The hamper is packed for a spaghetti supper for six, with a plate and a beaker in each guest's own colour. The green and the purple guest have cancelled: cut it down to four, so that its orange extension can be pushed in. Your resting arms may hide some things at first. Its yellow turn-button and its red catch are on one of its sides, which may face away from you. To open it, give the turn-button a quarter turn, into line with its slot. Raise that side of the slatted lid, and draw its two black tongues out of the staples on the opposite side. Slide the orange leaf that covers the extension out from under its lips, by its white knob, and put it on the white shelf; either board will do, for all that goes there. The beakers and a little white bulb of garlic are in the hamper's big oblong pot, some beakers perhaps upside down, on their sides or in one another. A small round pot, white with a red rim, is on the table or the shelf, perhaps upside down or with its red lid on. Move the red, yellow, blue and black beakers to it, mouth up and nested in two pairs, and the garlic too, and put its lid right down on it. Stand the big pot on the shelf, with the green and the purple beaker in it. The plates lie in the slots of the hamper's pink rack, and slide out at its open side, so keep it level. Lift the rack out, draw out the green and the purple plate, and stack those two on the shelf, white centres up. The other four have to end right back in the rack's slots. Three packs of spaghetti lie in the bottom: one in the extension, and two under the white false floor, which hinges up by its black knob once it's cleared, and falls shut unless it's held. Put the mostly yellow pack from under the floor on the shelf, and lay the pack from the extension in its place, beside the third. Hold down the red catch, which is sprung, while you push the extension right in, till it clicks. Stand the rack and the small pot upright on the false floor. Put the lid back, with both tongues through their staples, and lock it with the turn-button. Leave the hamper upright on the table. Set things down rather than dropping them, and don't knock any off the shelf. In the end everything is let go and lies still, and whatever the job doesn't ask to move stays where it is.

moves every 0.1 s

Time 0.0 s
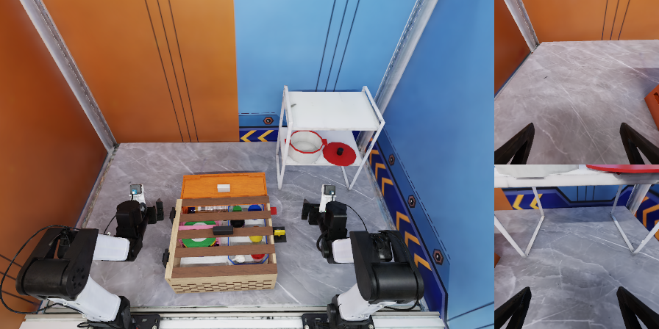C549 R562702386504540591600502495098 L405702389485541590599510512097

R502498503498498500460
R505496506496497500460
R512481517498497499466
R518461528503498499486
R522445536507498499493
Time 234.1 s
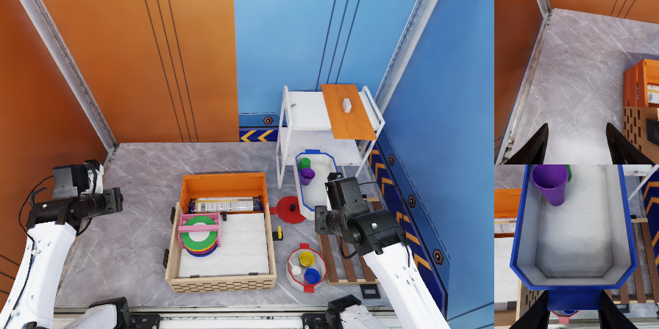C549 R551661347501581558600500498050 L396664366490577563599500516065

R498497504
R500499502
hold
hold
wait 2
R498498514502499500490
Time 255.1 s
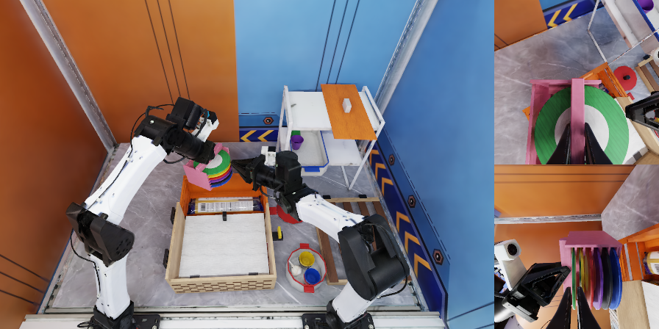C549 R486653391416509553506600493007 L470652396534583544586490451014

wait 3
R497499498500499500500
R494500495500498500500
R494500495
R493500494500497499500
R493500494
R494500495
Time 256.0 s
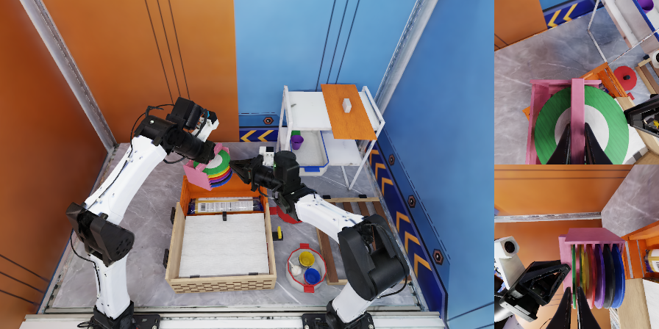C549 R485653390415510552506599492007 L470652396534583544586490451014

R493500494501498500500
R493500494
R493500494501498500500
R493500494
R496500496
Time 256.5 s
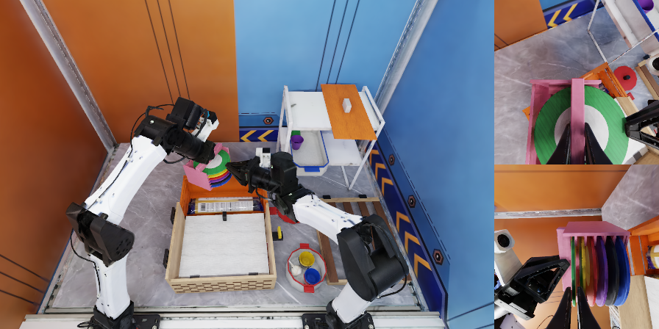C549 R482653388414510550507599492007 L470652396534583544586490451014

R498500497
R499500498
R499500498
R499500498
R499500498
R499500498
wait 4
R500500499501499500495
R500500499500499500495
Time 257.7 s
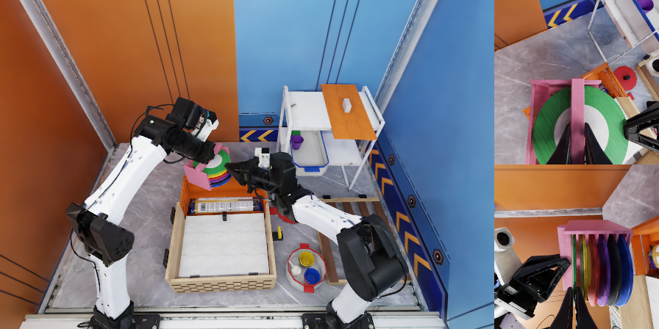C549 R482653388414509550506600493003 L470652396534583544586490451014

hold
R501502500
R501502500
R501502500500500499508
R501502500
R501502500
R501502500
R501502500
R500502499
R500502499
R500502499
hold
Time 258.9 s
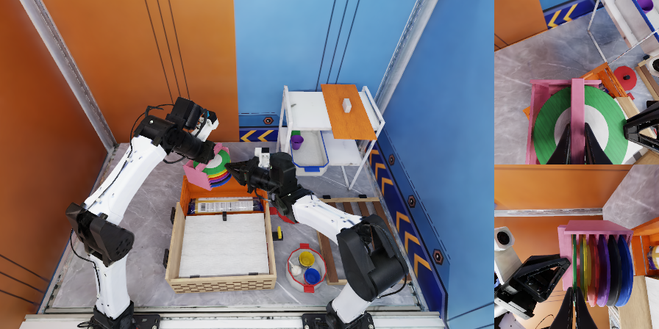C549 R482653388414509550507600494003 L470652396534583544586490451014

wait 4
R502503498499500500505
R504504497
R507503495
R509503493498501500500
R511502493 L499500503
R511502494 L499499503
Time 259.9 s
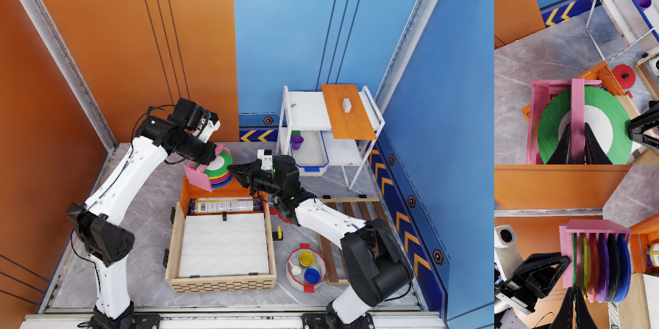C549 R484653385414509550506600494003 L471652395535583543586490450014

R508502496 L499499503
R508502497499501499500 L499499503
R509502496 L499499503
R508502497 L499500503
R507502497499502500500 L499499503
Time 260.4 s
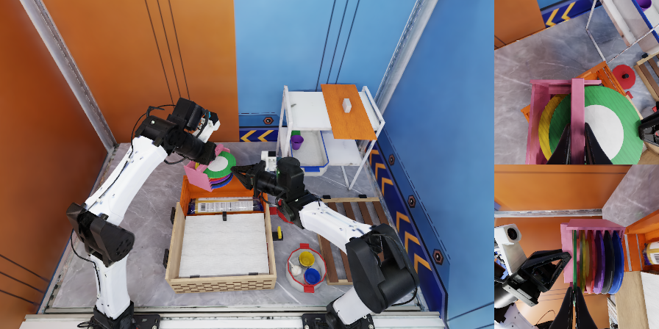C549 R486653384415508551506600494003 L471652395535583543586490450014

R507502498 L499500502
R506503498
R504503499
R503503500
R503503501
R503503501
R502503500
R502503500
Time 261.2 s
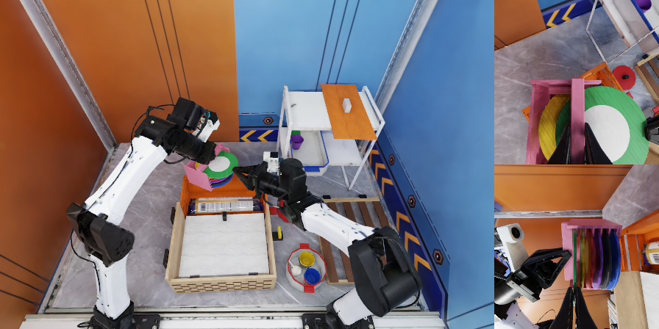C549 R488652383415508552506600495003 L471652396535583544586490450014

R501503501
R501503501
R500503501
R500503501
R500503501
R500503501
R500503501
R500502501
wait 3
R506502495499499499500
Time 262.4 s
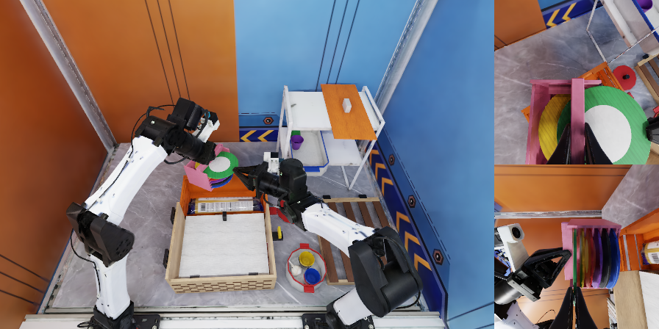C549 R488653383415508552506600494003 L471652396535583544586490450014

R511502489498497499500
R516502486498497499500
R518502484498497499500
R517503484498497499500
R516504484498497499500
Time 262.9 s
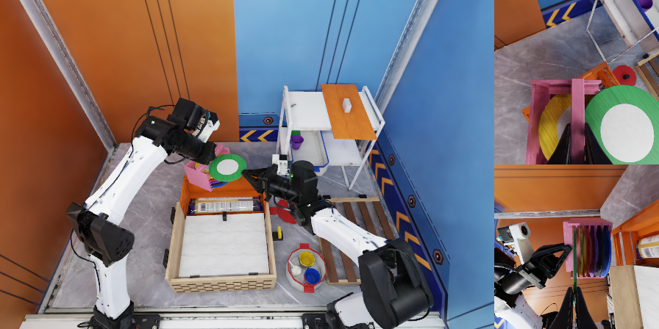C549 R495653380415510551506599492003 L471652396535583544586490450014

R517505483497497499500
R518500481499497499500
R522499479499497499500
R525497478500497499500
R528493483503500500500
